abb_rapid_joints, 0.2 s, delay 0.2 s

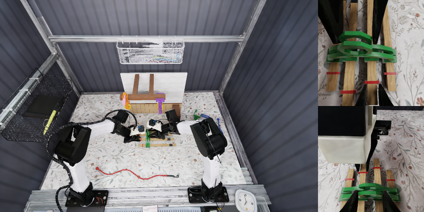R joints 24 112 59 1 -53 -46, 331 -7 70, 1 88 -47, 100 -1 1, 34. L joints -23 109 63 -27 36 62, 313 65 37, -1 -63 -77, -100 1 1, 14. Camera -131 -53 891, 64 -2 -77, -2 -100 0
T_ROB_R: MoveAbsJ [24.5,112.3,59.0,0.9,-53.2,-46.5], vmax, fine, tool0;
T_ROB_R: g_MoveTo 33.6;
T_ROB_L: MoveAbsJ [-22.7,109.1,63.1,-27.2,36.2,61.7], vmax, fine, tool0;
T_ROB_L: g_MoveTo 14.3;

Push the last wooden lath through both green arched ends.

T_ROB_R: MoveAbsJ [24.3,112.6,59.4,-0.1,-52.4,-46.4], vmax, fine, tool0;
T_ROB_R: g_MoveTo 0.0;
T_ROB_L: MoveAbsJ [-23.5,109.7,63.1,-25.5,36.3,61.5], vmax, fine, tool0;
T_ROB_L: g_MoveTo 11.9;
